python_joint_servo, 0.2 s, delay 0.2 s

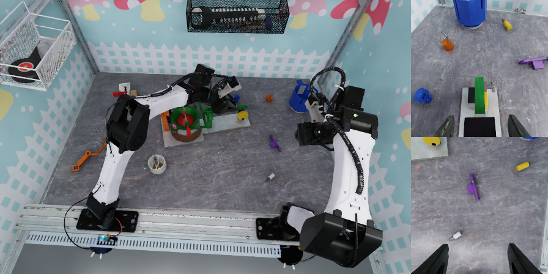R joints -16 62 70 -72 -12 -22, 238 -336 230, 48 8 -87, 15 -99 0, 59. L joints -35 130 107 -16 33 26, 446 -115 132, 22 -82 -54, -97 -24 -2, 52. Camera -198 -32 845, 56 2 -83, 5 -100 1
right.servo_j([-0.284, 1.078, 1.229, -1.248, -0.213, -0.378])
right.gripper.move(0.059)
left.servo_j([-0.606, 2.272, 1.866, -0.285, 0.578, 0.456])
left.gripper.move(0.052)

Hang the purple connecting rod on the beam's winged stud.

right.gripper.move(0.060)
left.servo_j([-0.598, 2.264, 1.856, -0.314, 0.577, 0.452])
left.gripper.move(0.054)
